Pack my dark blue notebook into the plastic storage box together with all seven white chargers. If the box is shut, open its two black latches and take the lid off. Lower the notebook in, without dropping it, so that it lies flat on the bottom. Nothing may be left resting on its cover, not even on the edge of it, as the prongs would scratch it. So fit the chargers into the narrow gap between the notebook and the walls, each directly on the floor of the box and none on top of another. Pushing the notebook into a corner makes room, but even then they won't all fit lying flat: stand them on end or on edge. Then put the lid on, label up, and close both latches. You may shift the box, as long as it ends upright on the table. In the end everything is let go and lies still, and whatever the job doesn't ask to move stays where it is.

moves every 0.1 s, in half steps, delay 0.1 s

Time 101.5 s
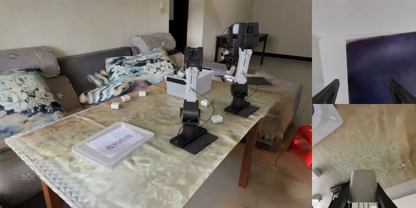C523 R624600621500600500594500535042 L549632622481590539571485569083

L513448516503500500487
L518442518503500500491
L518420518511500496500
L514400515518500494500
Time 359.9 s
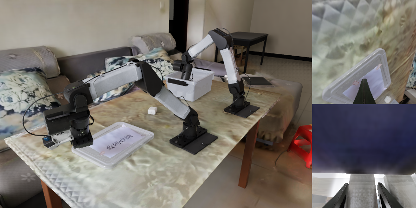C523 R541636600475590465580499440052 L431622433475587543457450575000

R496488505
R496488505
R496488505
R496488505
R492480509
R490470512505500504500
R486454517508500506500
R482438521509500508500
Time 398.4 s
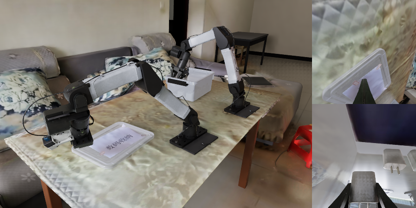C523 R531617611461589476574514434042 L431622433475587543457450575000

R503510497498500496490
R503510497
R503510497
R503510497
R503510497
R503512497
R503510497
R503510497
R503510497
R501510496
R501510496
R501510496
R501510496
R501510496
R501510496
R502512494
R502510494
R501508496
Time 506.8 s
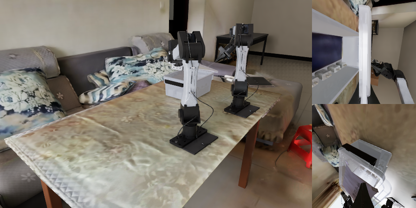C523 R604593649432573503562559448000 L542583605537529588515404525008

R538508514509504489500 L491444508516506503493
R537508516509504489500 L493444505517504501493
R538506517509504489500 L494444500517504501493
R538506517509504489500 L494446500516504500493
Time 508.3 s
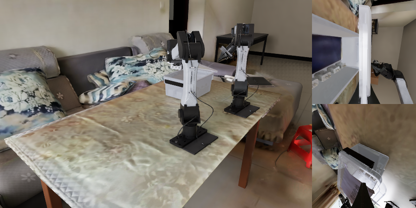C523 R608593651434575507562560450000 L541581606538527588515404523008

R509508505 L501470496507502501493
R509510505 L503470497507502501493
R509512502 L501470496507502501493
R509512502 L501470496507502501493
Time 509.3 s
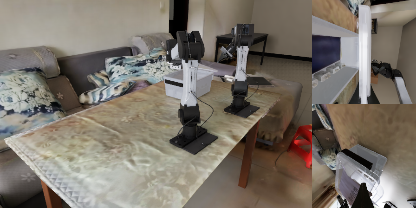C523 R609594651435576507564559450000 L541581606539527588515404523008

L501472498507500501493
L501472498507500501493
L503472497507500501493
L503472497508500499493
L501476496507500498493
L502480494507500495493
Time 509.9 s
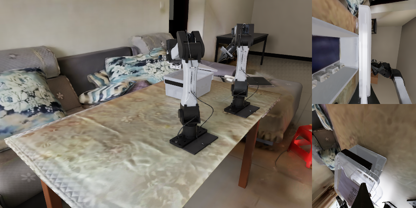C523 R609594651436576507564559450000 L541580606539525589515403521008

L502486494505500494493
L504488493506500492493
L502494491504500493493
L502502488502500491493
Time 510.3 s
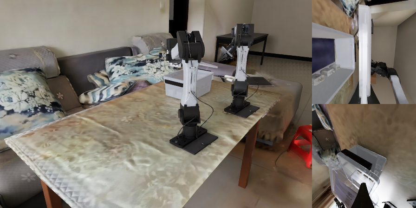C523 R609594651436576507564558450000 L541576607540519590514402515008

L502508488498500493493
L502512488497500495493
L501514490
L501518493497498495493
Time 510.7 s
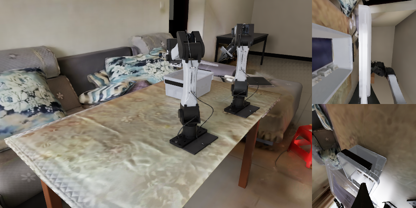C523 R609594651436576507564558450000 L541576607540518590512402514008

L501520496495496496493
L500526497495494496493
L501530498495494496493
L500534500494492498493
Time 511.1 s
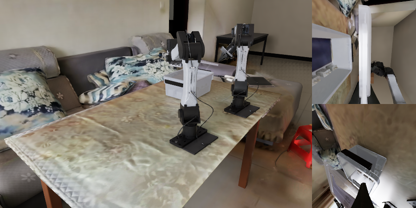C523 R609594651436576507564558450000 L541575606540516590511401512008

L499536502494492498493
L499536502493492499493
L502536501491494498493
L504536501491496498493
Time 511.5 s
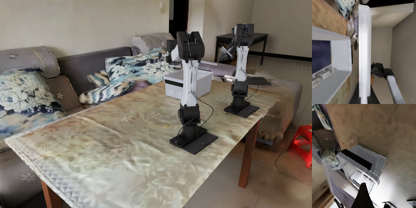C523 R609594651436576507564558450000 L540575607537515592512401511008

L506538500490498497493
L506536500490498497493
L507530501493498496493
L505522504494498498493
L506522502494498498493
L506522502494498498493
L506522502494498498493
L506522502494498498493
L506522502494498498493
L505522504494498498493
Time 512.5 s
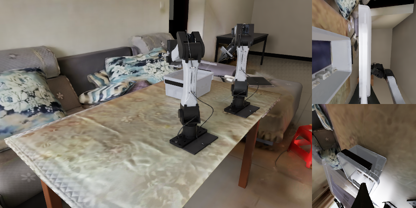C523 R609594651436576507564558450000 L541575607537515592511401511008

L502522501
L499520502
L499520502
L499520502
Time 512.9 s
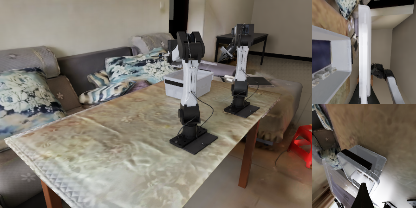C523 R609594651436576507564558450000 L541576607536515592511401512008

L500520500
L500520500
L502518501
L500516503
L500516503
L502516501
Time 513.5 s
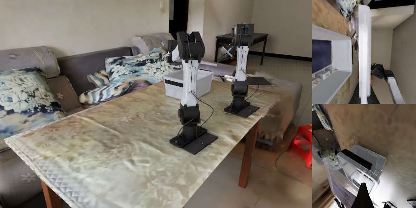C523 R609594651436576507564558450000 L541576607536516592510401513008

L502512501
L500512500
L500512500
L500512500
L500512500
L500512500
L500512500
L502510501
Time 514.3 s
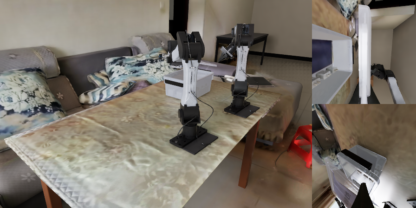C523 R609594651436576507564558450000 L541577607536516592510401513008

L500506500
hold
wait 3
L502506501
L500510500
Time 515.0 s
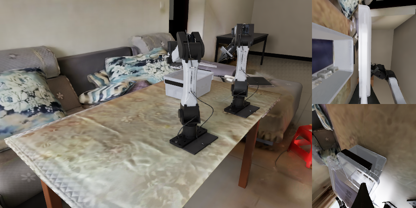C523 R609594651436576507564558450000 L541578607536516592510401514008

L500524500
L500534500
L500540503500500500493
L502542501
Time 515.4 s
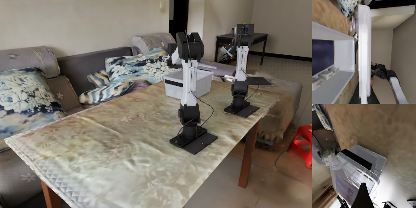C523 R609594651436576507564558450000 L541582607536515592510401512008

L500542500
L500540500
L500528500
L500522500500500497493
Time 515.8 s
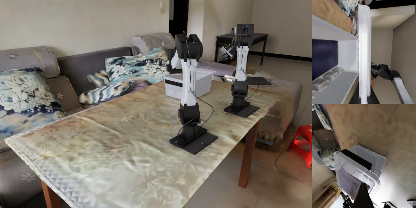C523 R609594651436576507564558450000 L541588607536515592510401512008

L500520500
L500526500
L500524500
L500528500
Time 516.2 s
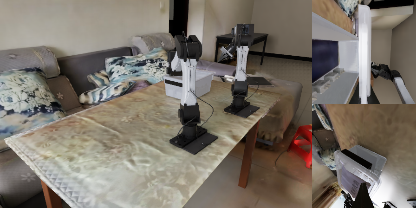C523 R609594651436576507564558450000 L541590607536513592510401510008

L500530500
L500530500
L498526499
L500524497
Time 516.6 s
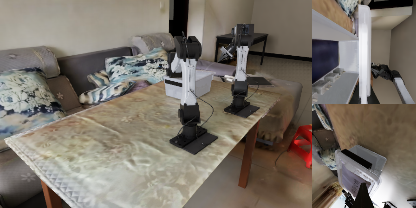C523 R609594651436576507564558450000 L541591608536512592509401510008

L500522497
L500522497
L500522497
L500522497
L500522497
L500522497
L500522497
L500520500
L500518500
L500518500
L498518499
L501518498
L500518500
L498518499
L500516500
L500516500
L500516500
L500516500
L498516499
L501514498
L500512497
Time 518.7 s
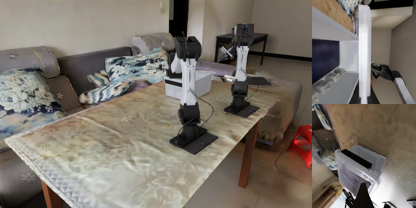C523 R609594651436576507564558450000 L541593608536513592509401511008

L498512499
L500512497
L500512497
L498512499
L498512499
L500510500
L498510499
L498510499
L500510497
L498510499
L498510499
L498510499
L498510499
L498510499
L498510499
L498508499
L498508499
L500506500
L500506500
L500506500
L500506500
L498504496499498502493
L495500493
L490496487502500501493
L487492481
L490490481
L487488478
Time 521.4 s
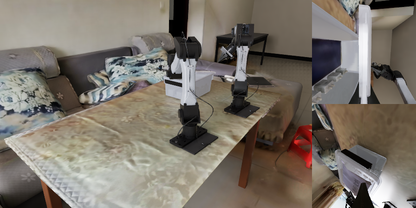C523 R609594651436576507564558450000 L540594607536514592509401511008

L485488477
L485486477
L487486481
L489486482
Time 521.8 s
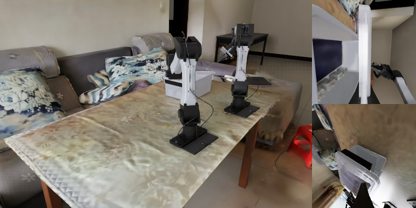C523 R609594651436576507564558450000 L539593605536514592509401511008

L490492487
L493496489500500500493
L495496490
L495496490
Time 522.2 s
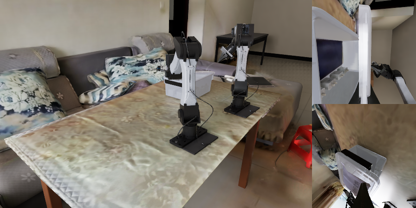C523 R609594651436576507564558450000 L538594604536514592509401511008

L495496490
L495496490
L495494490
L494494492
L494494492
L494494492
L495494493
L495494493
L497494492
L495494493
L495494493
L495496490500500500514
L493496489500500500508
L487494484502500501515
L482464490512500502508
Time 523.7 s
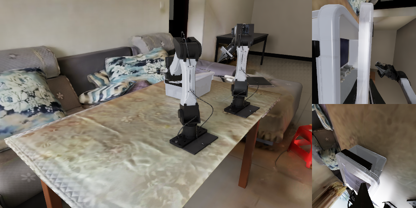C523 R609594651436576507564558450000 L538600602536520591510402518020

L479464485513500500508
L479462482513502500500
L480468483513502500500
L483482486512502502500
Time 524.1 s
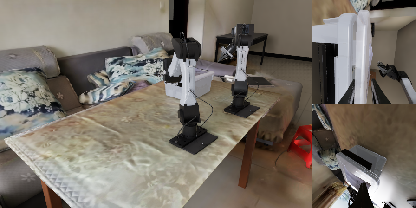C523 R609594651436576507564558450000 L535602599536521591510402518028

L488492490509500502500
L491502495507500501500
L491504498
L491508498
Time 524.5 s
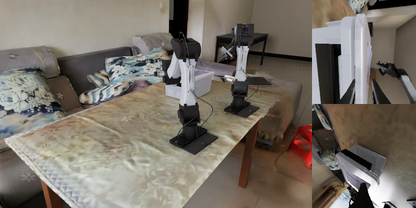C523 R609594651436576507564558450000 L534602598536517592512402514028

L487502494
L483496489
L477492483
L476490479
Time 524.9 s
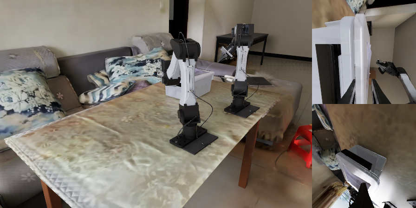C523 R609594651436576507564558450000 L533602596538517591512402513028

L479488482
L479488485
L482468490509498502500
L484454494512498502500
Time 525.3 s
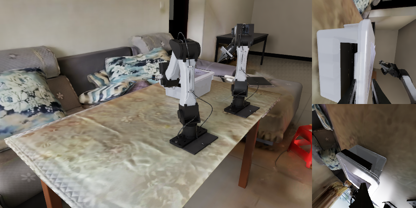C523 R609594651436576507564558450000 L530606593536522591510402519028

L488452495513500500500
L490448497514500502500
L491446495514502502500
L494446498514500502500
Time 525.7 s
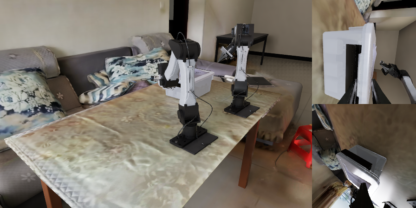C523 R609594651436576507564558450000 L529607592536523591510403520028

L496444502514500502500
L497446503514502502500
L497446503516502503500
L499444504516500503500
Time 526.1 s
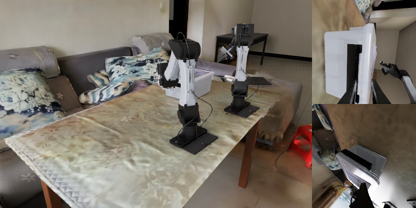C523 R609594651436576507564558450000 L528607591536523591510403520028

L499446504514500502500
L498446506514500502500
L498444506516500500500
L498446506516500500500
L498446506514500502500
L498446506514500502500
L498446506514500502500
L498446506514500502500
L498446506516500500500
L498444506516500500500
L500500500500500500500
hold
L499494502
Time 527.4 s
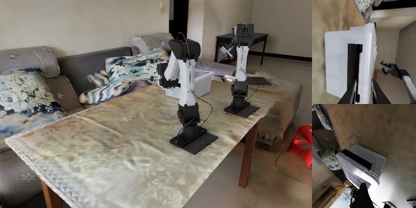C523 R609594651436576507564558450000 L529608590536524590511403522028

L498484506
L496482507
L496482507
L497456503508500499500
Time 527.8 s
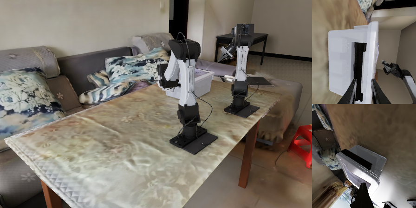C523 R609594651436576507564558450000 L529609590536525590511403522028

L498408493516500500500
L499380489523500501500
L497376495529500503500
L497410500523500501500
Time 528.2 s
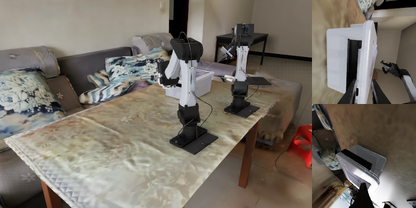C523 R609594651436576507564558450000 L529601588536522591512403519028

L497446503513500498500
L496452505513500498500
L496452505513500498500
L498450506513500498500
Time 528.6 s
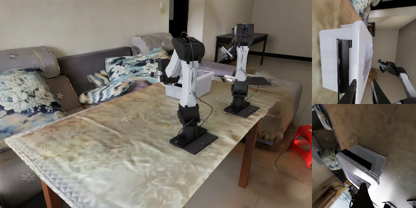C523 R609594651436576507564558450000 L529600588536522591512403519028

L498450506513500498500
L498450506513500498500
L498450506513500498500
L498450506513500498500
L498452506511500499500
L498458506513500500500
L496466507510500501500
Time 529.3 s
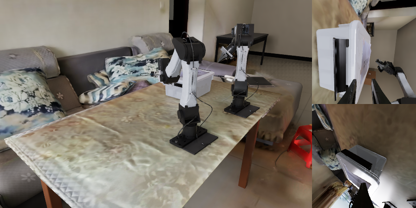C523 R609594651436576507564558450000 L529598588536520591510402517028

L496474507507500501500
L495478506
L495478506506500502500
L496478507506500502500
